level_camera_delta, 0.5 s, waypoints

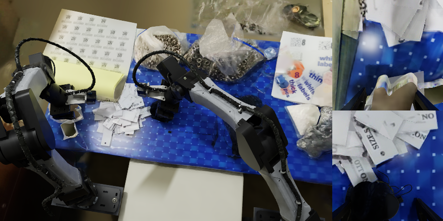R -24 886 363, -42 90 7, 15 0 99, 87. L -327 873 338, 14 99 0, 11 -2 -99, 65. Camera 900, 0 93 36, 100 1 0

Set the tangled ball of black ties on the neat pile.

R500504499499499499501 L500495504503500501499
